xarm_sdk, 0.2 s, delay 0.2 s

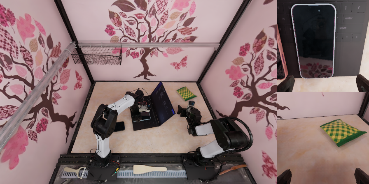R 370 -301 91, 95 -7 -30, -8 -100 -3, 93. L 302 93 76, -1 -15 -99, -99 -16 3, 92. Camera -124 90 870, 64 -1 -77, -1 -100 0
right.set_servo_cartesian([369.9, -300.6, 91.5, -173.6, -72.2, -10.7])
right.set_gripper_position(850)
left.set_servo_cartesian([302.0, 92.6, 75.9, 178.2, -8.6, -80.3])
left.set_gripper_position(840)

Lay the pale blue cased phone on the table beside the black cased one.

right.set_servo_cartesian([370.0, -300.6, 91.7, -173.6, -72.2, -10.8])
left.set_servo_cartesian([315.5, 70.7, 66.3, 179.6, -7.6, -79.5])
left.set_gripper_position(850)
